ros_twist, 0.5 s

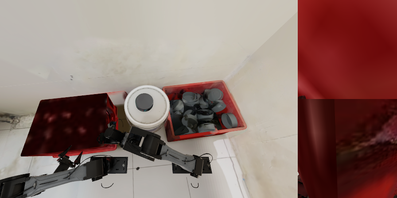R 148 315 -99, 2 81 -59, 6 -59 -80, 92. L 79 491 -94, 92 -28 -28, 40 65 65, 82. Camera 52 5 728, 44 0 -90, 0 -100 0

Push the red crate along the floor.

right_twist: {linear: {x: 0.001, y: -0.003, z: -0.001}, angular: {x: -0.02, y: 0.02, z: -0.01}}
right_gripper: {position: 0.092}
left_twist: {linear: {x: -0.005, y: -0.002, z: 0.002}, angular: {x: 0.01, y: 0.03, z: -0.02}}
left_gripper: {position: 0.080}
